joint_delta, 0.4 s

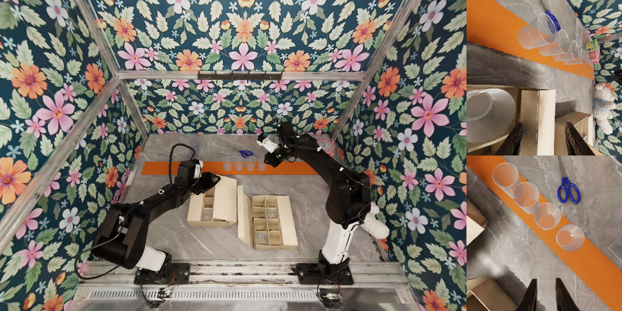R joints 20 110 96 -50 -13 -23, 430 -117 162, 33 36 -87, 71 -70 -2, 19. L joints -17 84 40 5 27 -47, 347 122 118, 53 -63 -57, 3 -66 75, 44. Camera -125 41 883, 63 0 -78, 0 -100 0

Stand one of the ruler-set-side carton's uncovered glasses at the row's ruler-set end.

R617236188576581642491 L490496519486505500501
